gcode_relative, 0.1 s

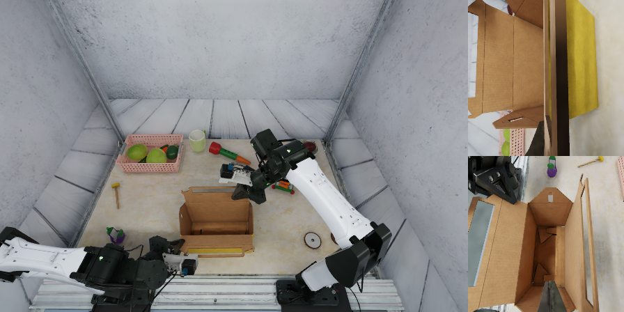R 203 -63 295, -8 66 -75, 100 7 -5, 0. L 100 102 197, 67 -50 -55, -64 -2 -77, 2. Camera -145 -56 875, 66 0 -75, 0 -100 1

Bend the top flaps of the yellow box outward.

T1 G91 G1 X3.2 Y-0.7 Z-4.7 A-0.1 B-0.1 C-0.2 S0.0
T2 G91 G1 X0.0 Y0.0 Z0.0 A0.0 B0.0 C0.0 S0.0
